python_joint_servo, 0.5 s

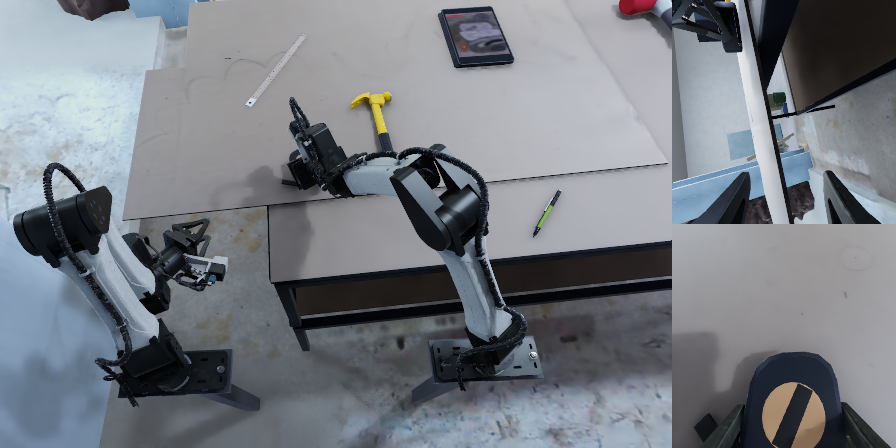R joints 38 130 84 4 5 4, 470 48 40, 64 39 -66, 52 -85 0, 61. L joints 20 122 10 82 48 114, 309 280 14, 80 -50 -33, -27 19 -94, 51. Camera -129 -13 844, 47 -1 -88, -4 -100 -1
right.servo_j([0.666, 2.270, 1.472, 0.070, 0.088, 0.073])
right.gripper.move(0.061)
left.servo_j([0.350, 2.128, 0.169, 1.439, 0.844, 1.992])
left.gripper.move(0.051)

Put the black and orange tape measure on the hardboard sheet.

right.servo_j([0.654, 2.320, 1.544, 0.056, 0.056, 0.043])
right.gripper.move(0.021)
left.gripper.move(0.052)
